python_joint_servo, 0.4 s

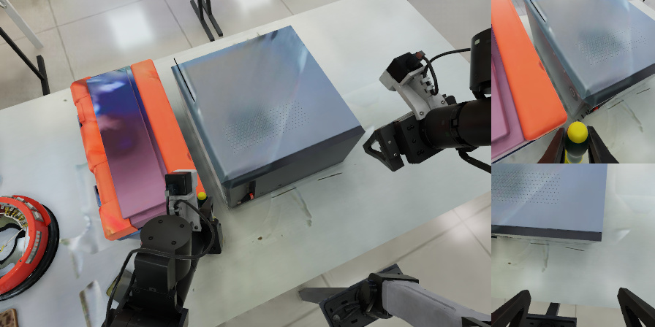R joints -27 75 94 -85 -14 -29, 254 -310 291, 45 5 -89, 9 -100 -1, 90. L joints -35 64 48 -18 0 -12, 297 28 212, 69 -46 -56, -46 -87 15, 23. Camera 135 15 713, 37 -16 -91, -40 -92 0
right.servo_j([-0.470, 1.316, 1.644, -1.487, -0.238, -0.502])
right.gripper.move(0.090)
left.servo_j([-0.614, 1.114, 0.846, -0.318, -0.004, -0.205])
left.gripper.move(0.023)

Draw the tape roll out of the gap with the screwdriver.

left.servo_j([-0.444, 1.074, 1.081, -0.712, 0.142, -0.114])
left.gripper.move(0.000)
